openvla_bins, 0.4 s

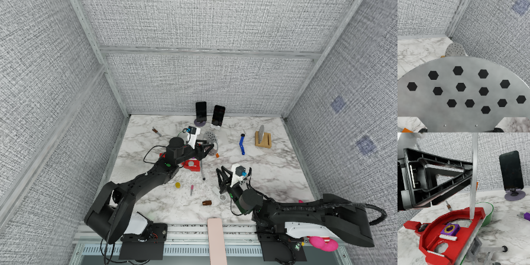R 98 167 732, -48 -68 55, 83 -15 54, 23. L 44 54 772, 83 -32 47, 55 27 -79, 47. Camera 882, 2 -62 -79

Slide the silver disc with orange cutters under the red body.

128 128 128 128 128 129 57 128 128 127 128 129 128 3
